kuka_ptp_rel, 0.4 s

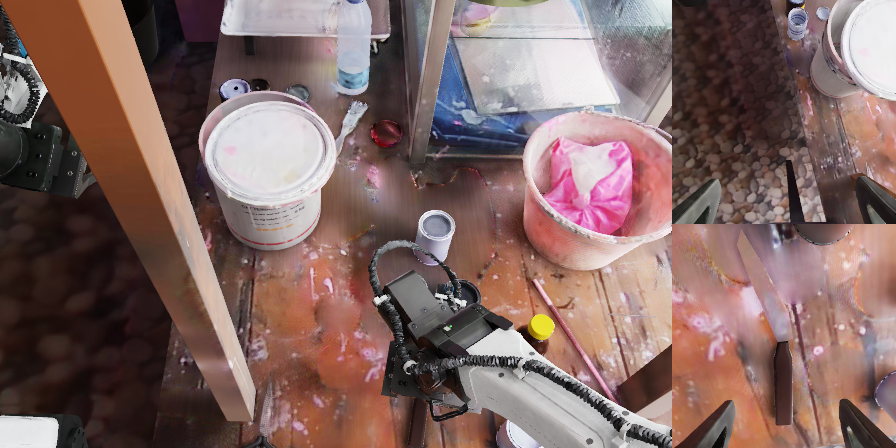R joints 46 90 56 -48 8 44, 217 -117 71, 20 0 -98, 3 -100 1, 75. L joints 13 76 99 -83 7 11, 277 352 328, 50 -1 -86, 0 -100 2, 94. Camera -65 -57 865, 53 13 -84, 23 -97 0

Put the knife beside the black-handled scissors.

R: PTP_REL {A1 0.22, A2 3.96, A3 -4.93, A4 8.30, A5 0.16, A6 0.53}
R: GRIP(46.4)
